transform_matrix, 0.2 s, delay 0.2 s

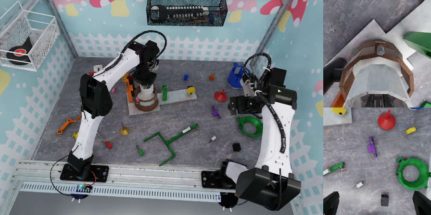R 238 -336 229, 49 7 -87, 14 -99 0, 93. L 406 65 132, 12 -7 -99, -44 -90 1, 10. Camera -198 -32 845, 56 2 -83, 5 -100 1
right matrix: 0.862 0.141 0.487 0.238 0.122 -0.990 0.071 -0.336 0.492 -0.002 -0.870 0.229; gripper: 0.093
left matrix: 0.890 -0.440 0.122 0.406 -0.435 -0.898 -0.069 0.065 0.140 0.009 -0.990 0.132; gripper: 0.010

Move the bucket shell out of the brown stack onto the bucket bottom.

right matrix: 0.862 0.142 0.486 0.238 0.123 -0.990 0.072 -0.336 0.492 -0.002 -0.871 0.229
left matrix: 0.934 -0.349 0.074 0.355 -0.347 -0.937 -0.031 0.087 0.080 0.003 -0.997 0.166; gripper: 0.004
